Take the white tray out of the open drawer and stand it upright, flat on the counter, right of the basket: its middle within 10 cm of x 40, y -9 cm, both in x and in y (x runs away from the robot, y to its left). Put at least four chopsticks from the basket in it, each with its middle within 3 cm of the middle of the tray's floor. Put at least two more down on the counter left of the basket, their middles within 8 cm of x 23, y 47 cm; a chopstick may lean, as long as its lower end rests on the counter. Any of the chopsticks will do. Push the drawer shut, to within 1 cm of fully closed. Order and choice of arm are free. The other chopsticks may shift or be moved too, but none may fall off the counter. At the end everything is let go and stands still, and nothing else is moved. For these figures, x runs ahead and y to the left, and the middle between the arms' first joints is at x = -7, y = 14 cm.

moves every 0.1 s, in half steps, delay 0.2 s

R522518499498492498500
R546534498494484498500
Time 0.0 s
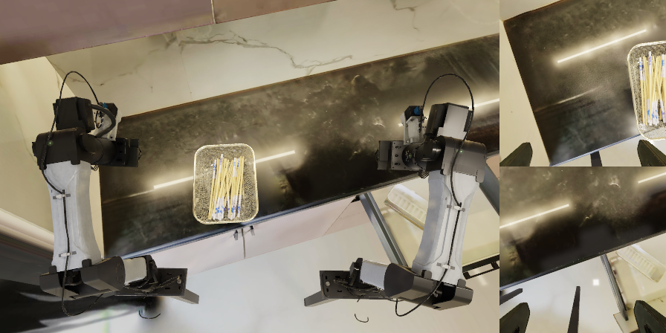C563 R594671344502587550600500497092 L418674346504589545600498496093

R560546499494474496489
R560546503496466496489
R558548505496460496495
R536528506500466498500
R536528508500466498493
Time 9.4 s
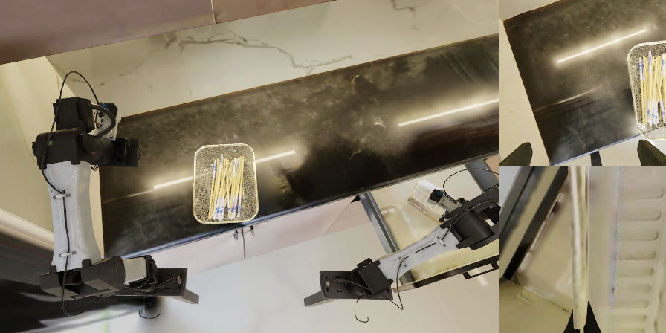C563 R667758327482598512564503577004 L418675346504589545600498496093

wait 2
R498470502
R498438502
R504396504
R512366507506500492496
R499358516505502490496
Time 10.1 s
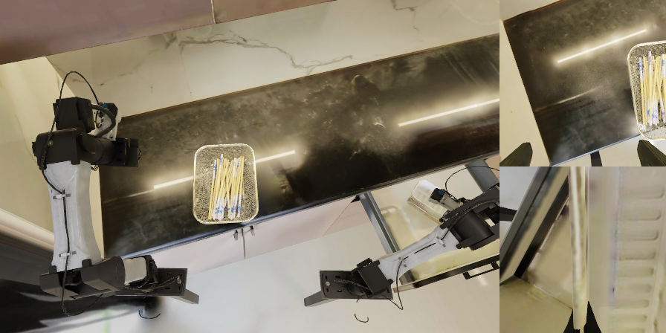C563 R665750326478597509564507577004 L418675346504589545600498496093

R483364523506502492496
R458410530504510496496
R440452545502518498496
R420482546500524504496
R432502532498522508496
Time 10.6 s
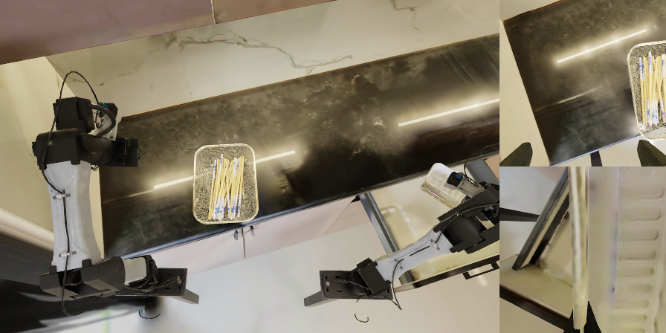C563 R663725329484598512565501576004 L418675346504589545600498496093

R432512530498524508496
R428516532498526508496
R412516539498526508496
R428514532498522508496
R428514530498524508496
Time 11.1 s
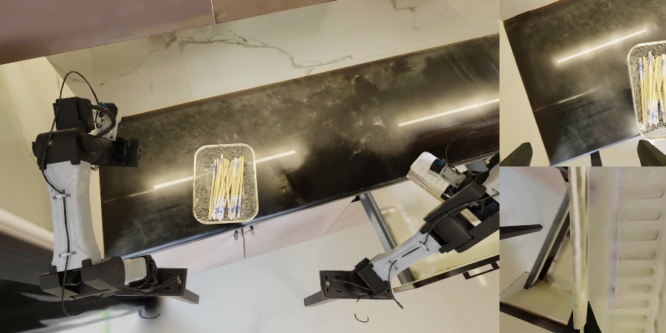C563 R650723336486598513572500570004 L418675346504589545600498496093

R424518530498526508496
R410518535498528508496
R427516526498524508496
R429516524498526508496
R425518528498526508496
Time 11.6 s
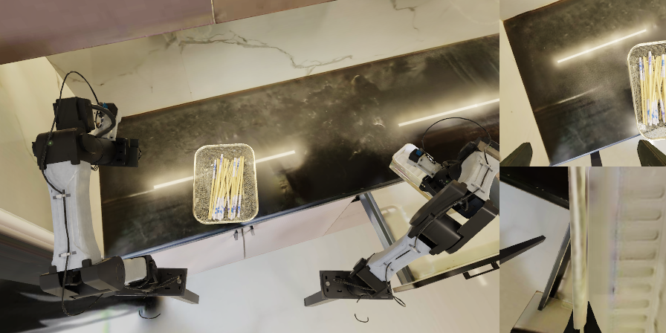C563 R636724344488598515578500563004 L418675346504589545600498496093

R414520533496526508496
R429518524496524506496
R433520520494526506496
R431520522494528504496
R419522528494528504496
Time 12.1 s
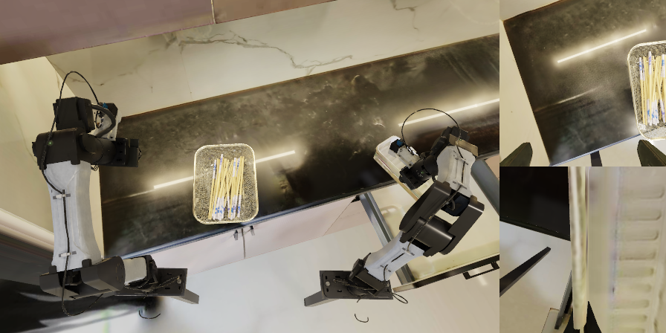C563 R622724351489598517584500554004 L418675346504589545600498496093

R435520520494524504496
R437520517494526504496
R435520522494528504496
R421520526496528502496
R437520517496526502496
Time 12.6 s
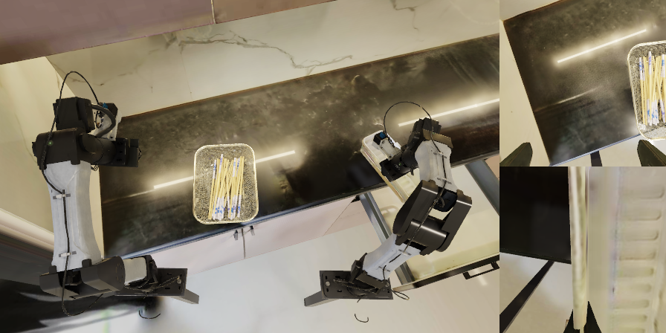C563 R609725358490598518589500546004 L418675346504589545600498496093

R439522515494526502496
R437522519494528502496
R425524528494528502496
R443524521494526502496
R445526527494526502496
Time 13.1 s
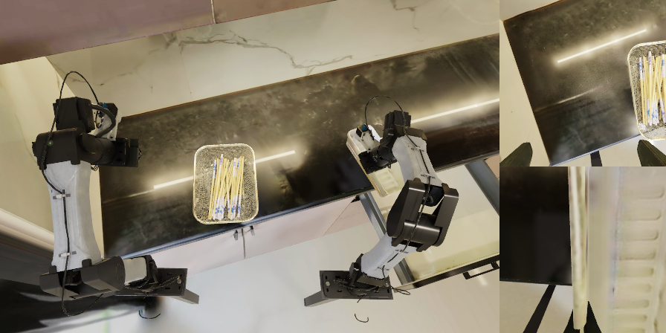C563 R594725364492598519593500536004 L418675346504589545600498496093

R442526537494528500496
R428528546496528500496
R444526537496524500496
R446526535496526500496
R442526539496528498496
